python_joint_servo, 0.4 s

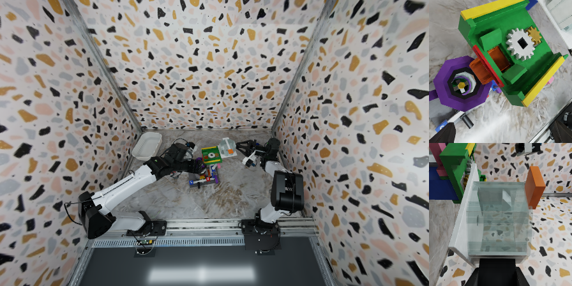R joints -9 92 48 44 -82 -88, 361 -198 266, 30 95 0, 1 -1 100, 32. L joints -43 78 69 -37 9 -30, 256 28 234, 40 -59 -70, -40 -80 45, 93. Camera -138 -48 898, 64 -2 -77, -1 -100 1
right.servo_j([-0.162, 1.598, 0.837, 0.765, -1.437, -1.536])
right.gripper.move(0.032)
left.servo_j([-0.744, 1.353, 1.197, -0.653, 0.160, -0.516])
left.gripper.move(0.093)

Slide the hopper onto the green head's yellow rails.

right.servo_j([-0.161, 1.572, 0.782, 0.827, -1.417, -1.518])
right.gripper.move(0.000)
left.gripper.move(0.094)
